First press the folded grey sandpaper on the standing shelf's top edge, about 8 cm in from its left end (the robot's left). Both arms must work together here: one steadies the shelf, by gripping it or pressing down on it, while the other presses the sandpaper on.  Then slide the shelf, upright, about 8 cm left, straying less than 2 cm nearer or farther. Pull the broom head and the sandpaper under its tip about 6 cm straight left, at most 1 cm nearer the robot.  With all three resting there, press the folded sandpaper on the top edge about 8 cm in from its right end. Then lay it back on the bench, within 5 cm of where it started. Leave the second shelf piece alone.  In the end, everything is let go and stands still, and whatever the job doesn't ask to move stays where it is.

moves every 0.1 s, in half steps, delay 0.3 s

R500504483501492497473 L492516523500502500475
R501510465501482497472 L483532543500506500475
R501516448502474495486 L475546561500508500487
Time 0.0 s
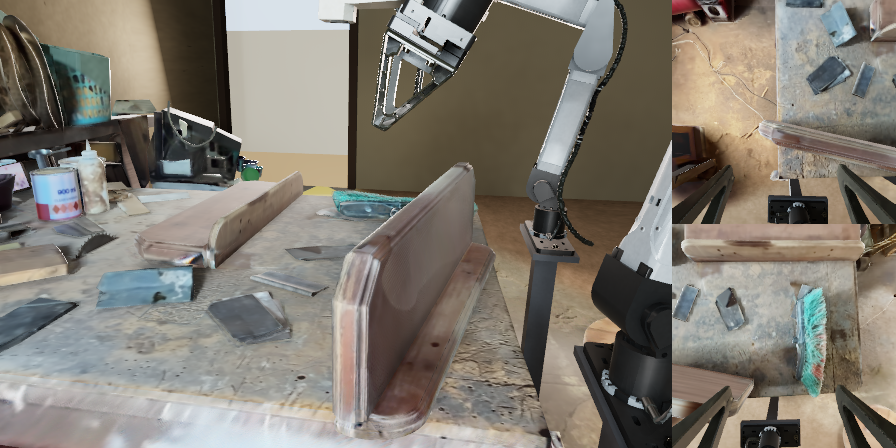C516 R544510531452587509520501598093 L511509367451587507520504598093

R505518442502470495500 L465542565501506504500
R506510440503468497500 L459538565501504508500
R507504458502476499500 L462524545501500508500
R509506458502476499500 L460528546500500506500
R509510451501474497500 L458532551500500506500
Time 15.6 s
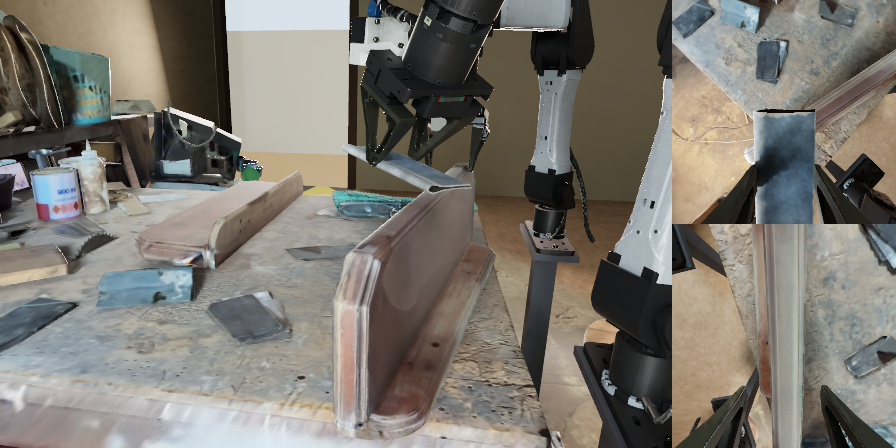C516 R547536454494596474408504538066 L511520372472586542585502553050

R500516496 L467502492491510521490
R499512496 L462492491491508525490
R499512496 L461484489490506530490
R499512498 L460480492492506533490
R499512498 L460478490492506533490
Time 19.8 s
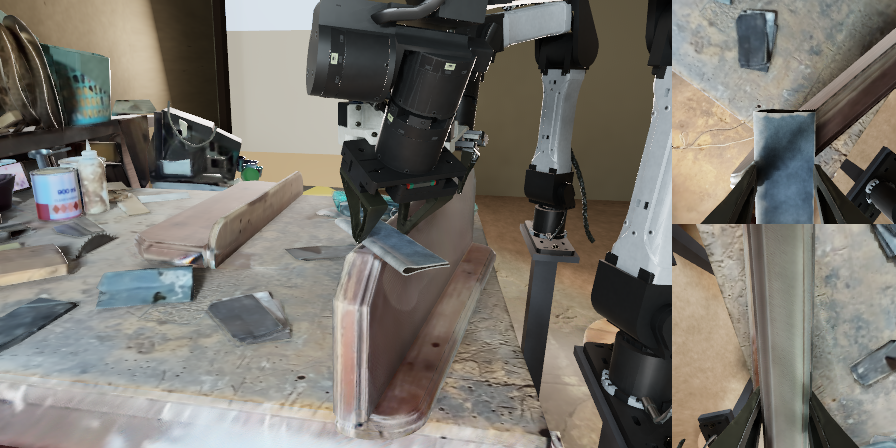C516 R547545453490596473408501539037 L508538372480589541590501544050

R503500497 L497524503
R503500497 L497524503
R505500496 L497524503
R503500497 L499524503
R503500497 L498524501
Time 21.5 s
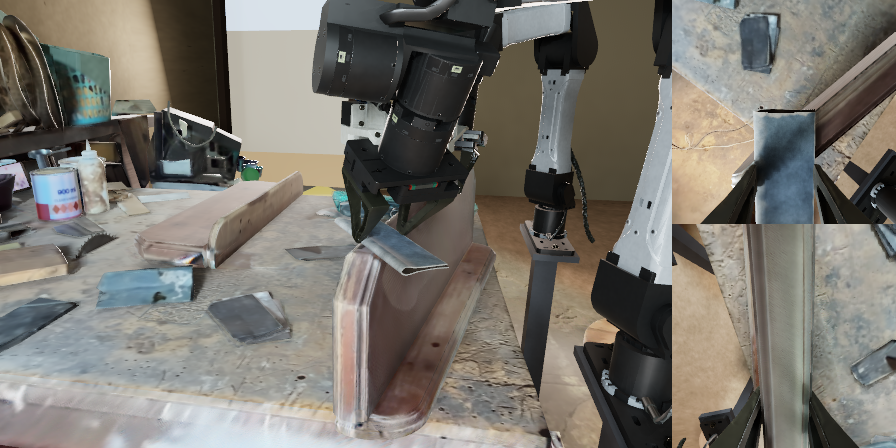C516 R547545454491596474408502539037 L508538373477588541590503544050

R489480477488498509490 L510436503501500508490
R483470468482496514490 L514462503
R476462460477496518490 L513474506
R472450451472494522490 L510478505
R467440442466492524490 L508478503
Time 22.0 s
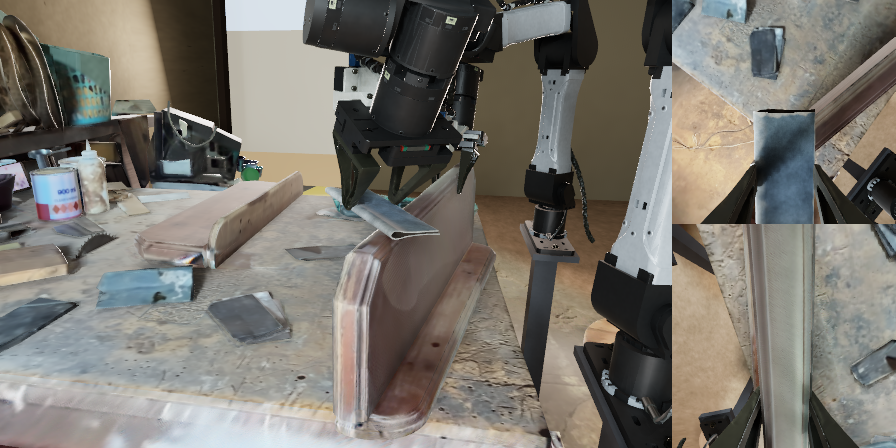C516 R547545454491596474408502539037 L506529372475588541590505544050

R462438431467492526490 L507478502
R458438420467492526490 L505478502
R453436409465492525490 L505482502
R450436399465492526490 L504488500
R446436395463494527490
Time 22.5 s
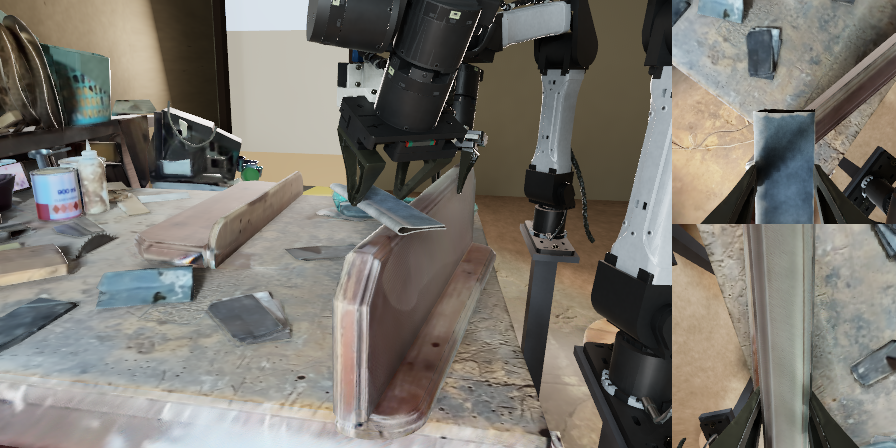C516 R547545453491596474408502539037 L507528373476588542590504544050

R441434394464494529490
R439434393465494531490
R437432394465496531490
R435432394463496532490
R433432395463496532490
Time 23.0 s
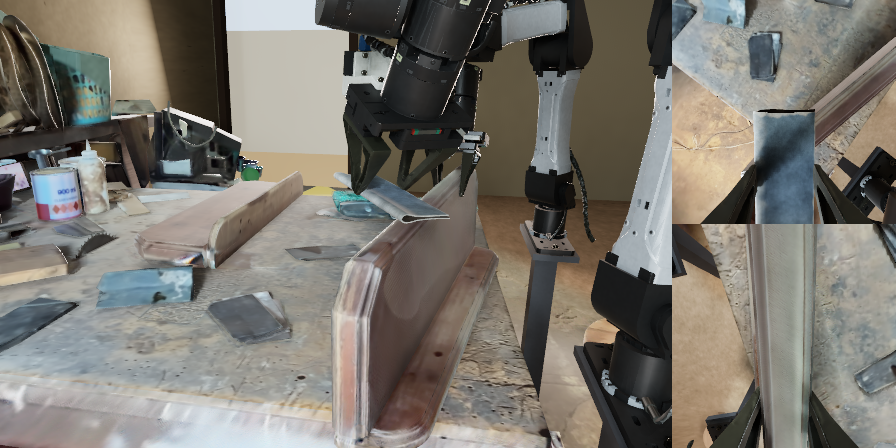C516 R546544447494596474408505538037 L508526373475587542590505544050

R431430396464498534490
R431430394464498534490
R430430392462498534490
R428428393462498534490
R428428393462500534490
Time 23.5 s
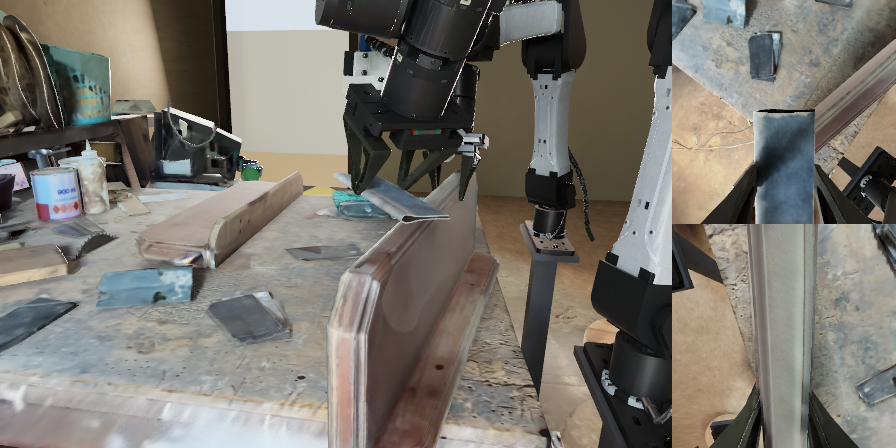C516 R544544440496596474407506537037 L508526373475587542590505544050

R427428391462500534490
R427426391461500537490
R427426391461500537490
R440440429467502532530
R454456464476504527530
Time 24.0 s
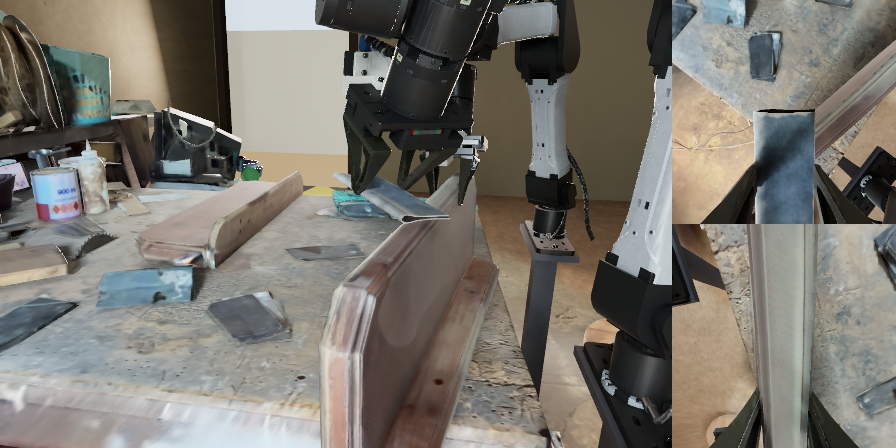C516 R542544433497596473407507537037 L508526373475587542590505544050

R457466489484506526520
R468496545507512519500
R477518578521516515500
R478518580523516515500
R475508572525516514500
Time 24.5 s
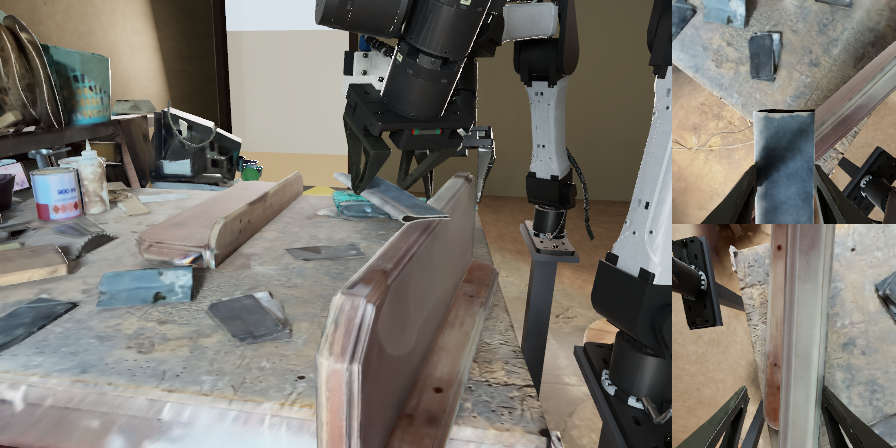C516 R542541422498592460405511531066 L508526373474587542590505544050

R470494559525516514500
R468466555518516523500
R468440555511516534500
R465414552509516539482
R464392551510516541482
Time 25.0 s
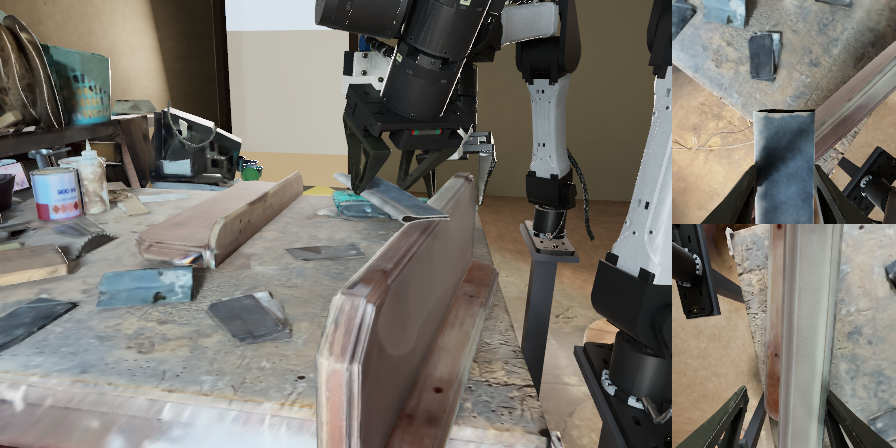C516 R544543427500593464406513532066 L508526373475587542590505544050

R464394546510516537490
R460398550515516537500
R459408561520518535500
R458414568524518534500
R454452591529518531500
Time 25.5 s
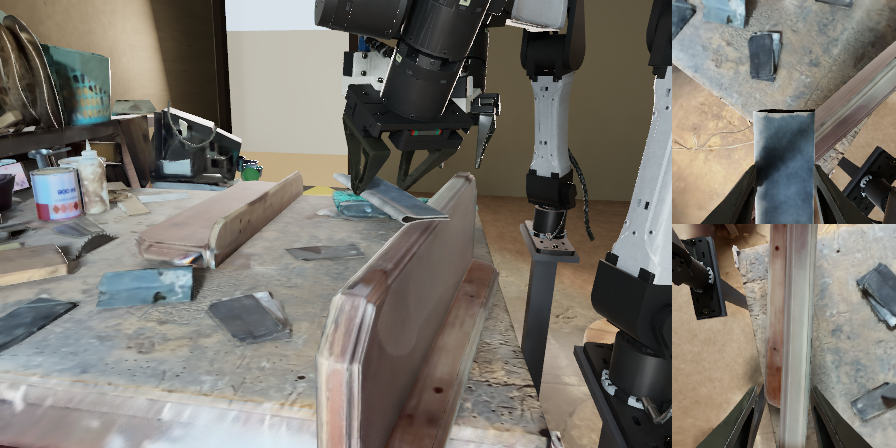C516 R545528430493592461405506532048 L508526373475587542590505544050

R452496613539518528500
R449526632544520526500
R448528641544520526500
R447522639541518527500
R449524634540514525500
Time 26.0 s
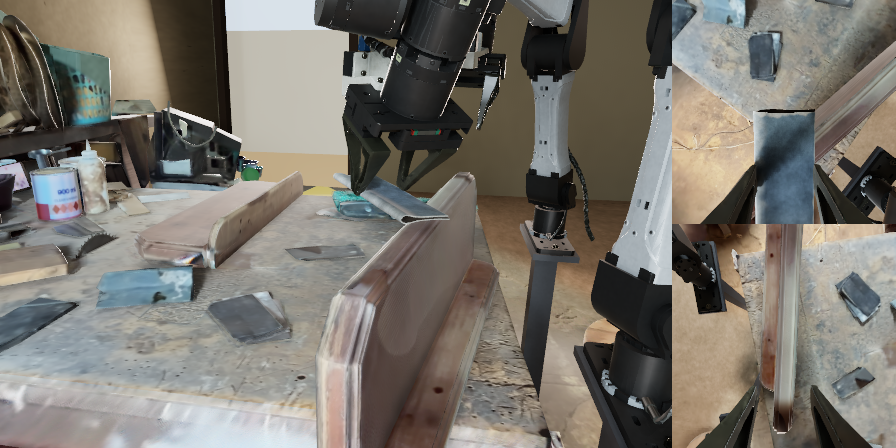C516 R546517437487593465405498531048 L508526373475587542590505544050

R451516605535514525500
R450518603535512523500
R452522609537510522500
R453530626540512519500
R454518606535512523500
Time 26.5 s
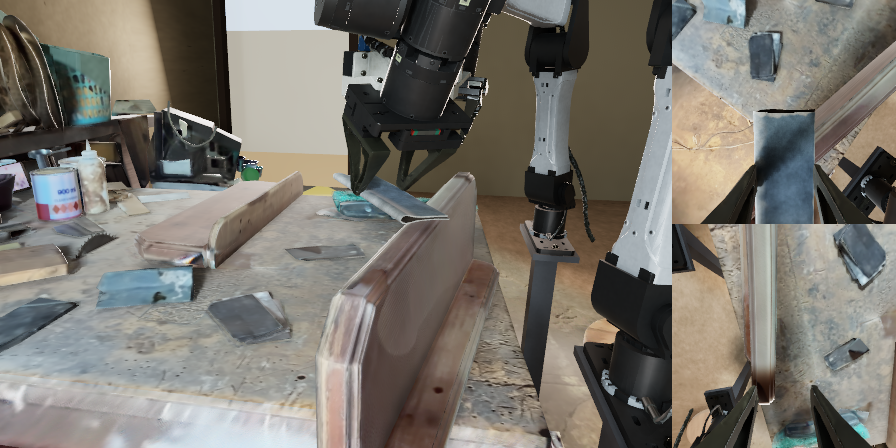C516 R544524453487597478406495533048 L508526373475587542590505544050

R454516606535510523500
R455520610536508520500
R453528628540510519500
R457518609536510520500
R461518608537506518500
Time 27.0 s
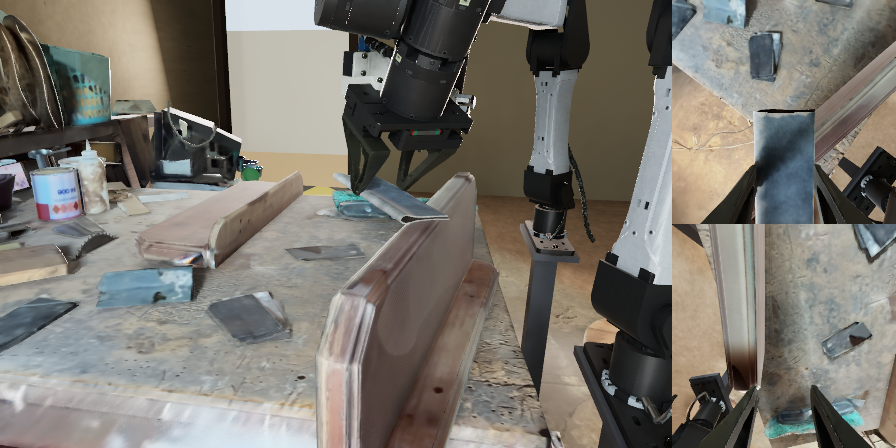C516 R543531465490599487405495532048 L508526373475587542590505544050

R461518614537504518500
R463528630540506514500
R467520612536506516500
R466518610538504520500
R466520616537504522500
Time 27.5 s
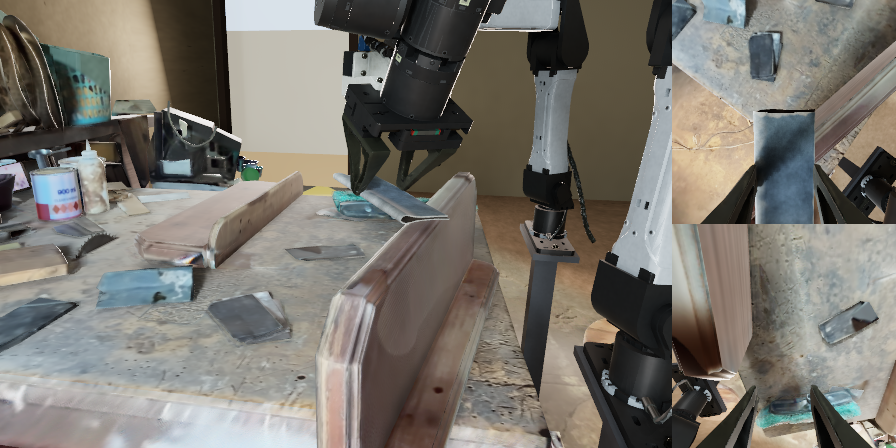C516 R541538477494600495405496531048 L508526373475587542590505544050

R466528633538506521500
R468516616537508522500
R467516612537504522500
R469518618538504521500
R472526636540506521500
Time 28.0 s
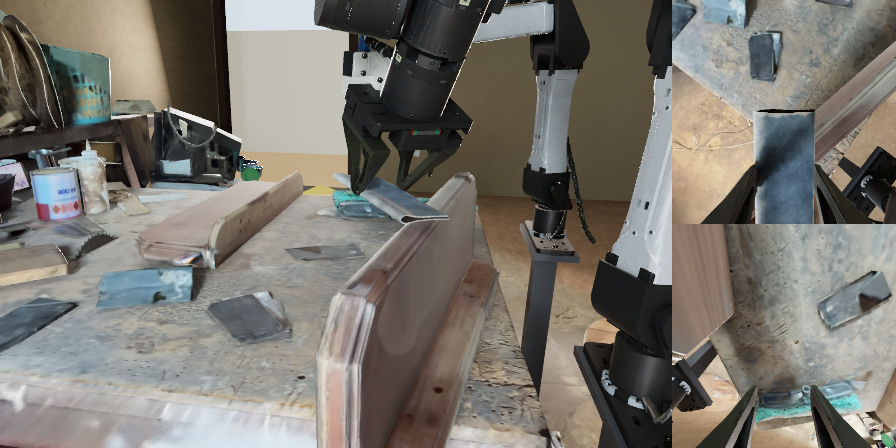C516 R540545491494600500405494530048 L508526373475587542590505544050

R473514618540508519500
R474514615540506519500
R474516620541504518500
R479526637543506516500
R482514619540508514500
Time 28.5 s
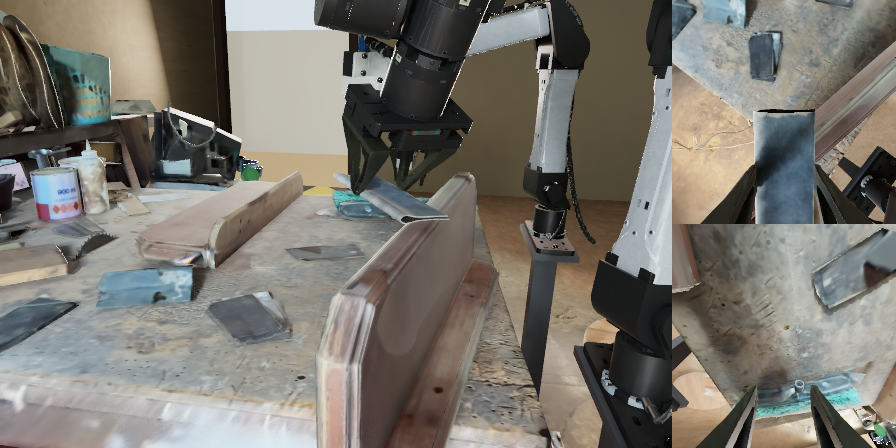C516 R538552502491599505405490529048 L508526373475587542590505544050

R480512613540506514500
R481512611541506512500
R488516617540510510500
R491516613540510508500
R492514600539510506500
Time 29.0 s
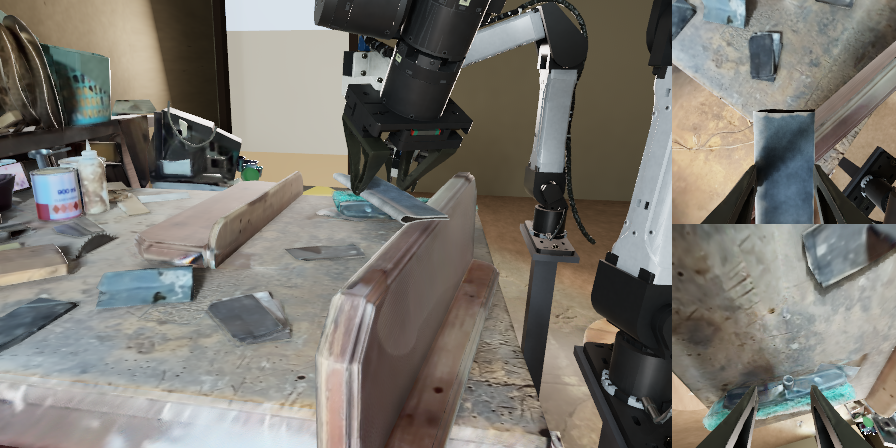C516 R536558514486599509405484526048 L508526373475587542590505544050

R495512592538510504500
R498512587536512503500
R501512585535514501500
R505510584534514499500
R506510581534514499500
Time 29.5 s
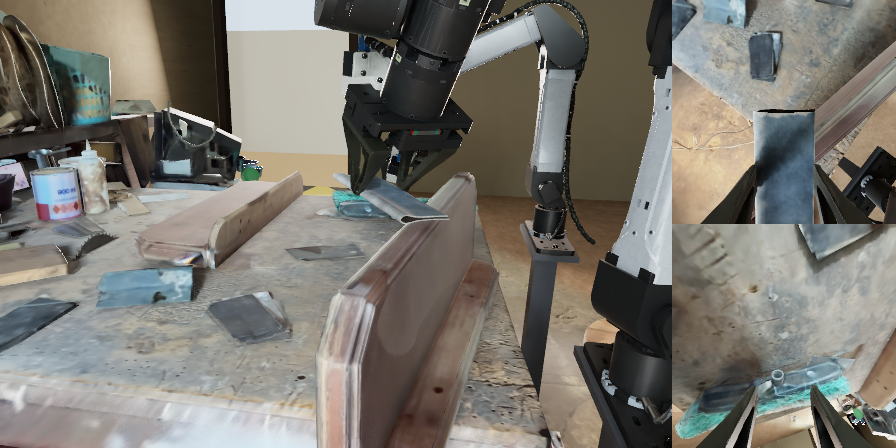C516 R534561522482597514405479524048 L508526373475587542590505544050

R508510581534514499500
R508510581534516499500
R508506576533516498500
R510504569532516498500
R511502567531516497500
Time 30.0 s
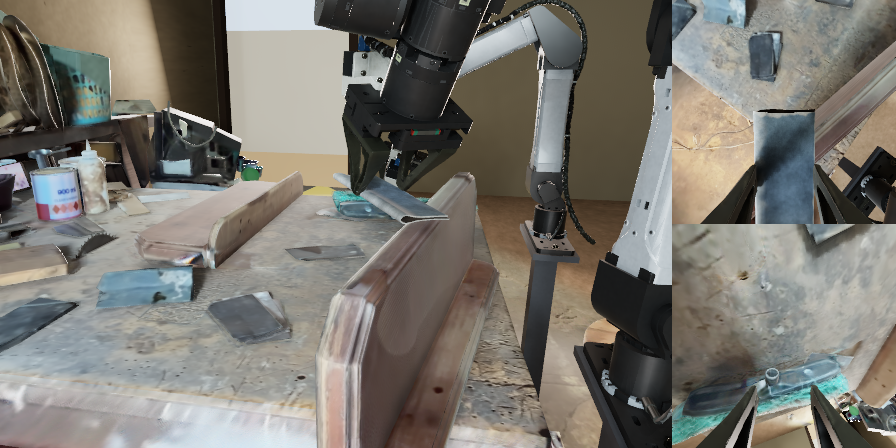C516 R533563526480597515405477522048 L508526373475587542590505544050

R512500564532516498500
R512500564531518497500
R512500564531518497500
R513498560529516497500
R511498549525514497500
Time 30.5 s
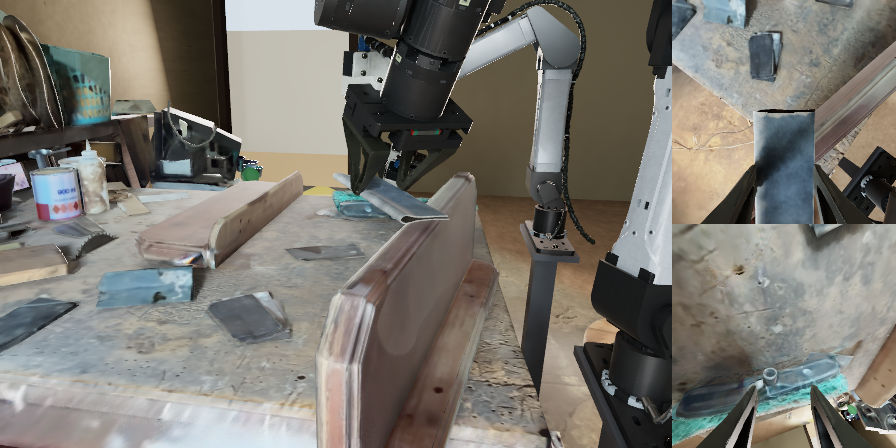C516 R532563527480597516405477522048 L508526373475587542590505544050

R511496539521510498500
R507494529518508497500
R507494523514506497500
R506494515510504498500
R504496509506502498500
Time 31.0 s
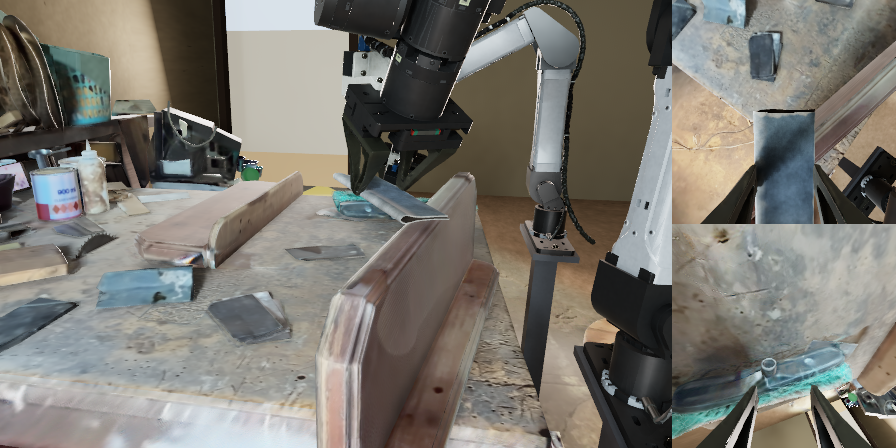C516 R533564532481595524406475525048 L508526373475587542590505544050

R501496504
hold
hold
R497498499
R497498499
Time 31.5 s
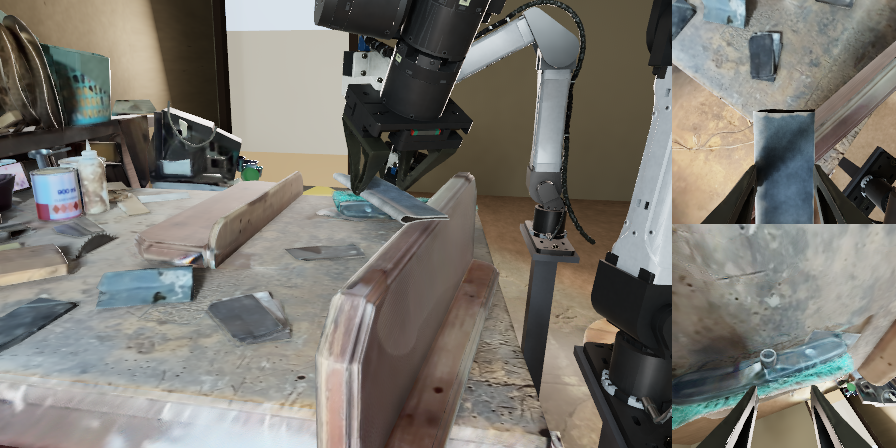C516 R534564534483594530407475525048 L508526373475587542590505544050

R497498497
R497498499
R497498499
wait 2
R499486475496500501518
R503474452494500500518
R506462429491500499509
R509454413489500498500
R515448412487504499500
R519458439489506500500
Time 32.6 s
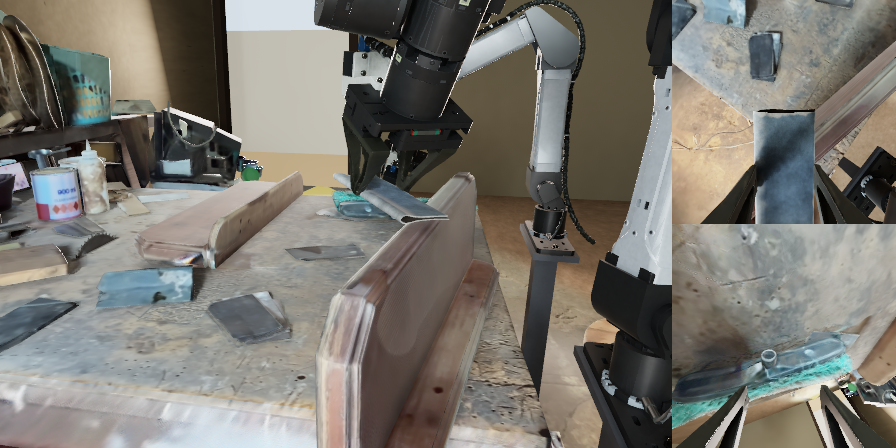C516 R534562531484594529406476526066 L508526373475587542590505544050

R523460439489506500500
R525460432487506499500
R520452419487504499500
R515458434487502501500
R520460436487504501500
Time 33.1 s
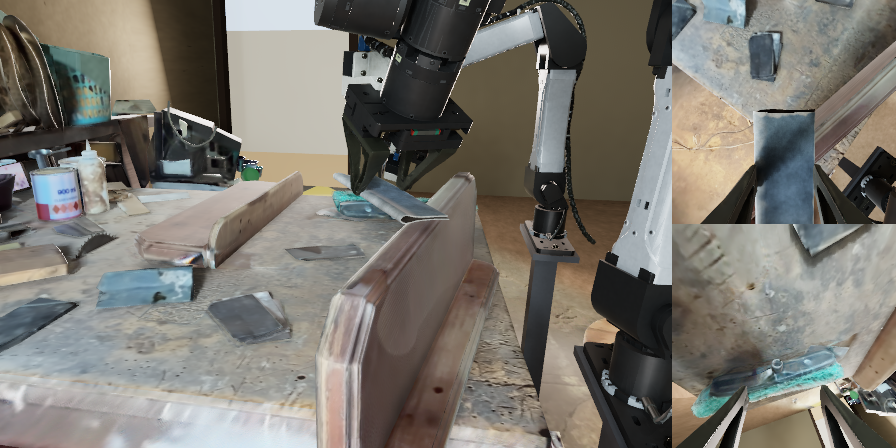C516 R534556518485596524406479527066 L508526373475587542590505544050

R525460432487506499500
R524452420487506499500
R519460434487504501500
R521464438488506496500
R525468437487506494500
